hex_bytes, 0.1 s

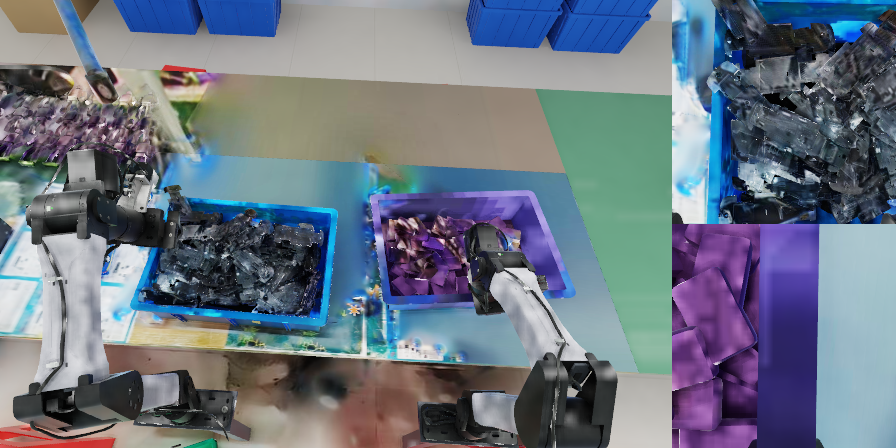R 374 824 335, 42 90 13, 5 13 -99, 19. L -341 634 393, 3 89 46, 100 0 -6, 92. Camera 934, 2 84 54, 100 -2 0

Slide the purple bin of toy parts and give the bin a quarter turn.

83A7B88028957F8766FFF800800800800800800000
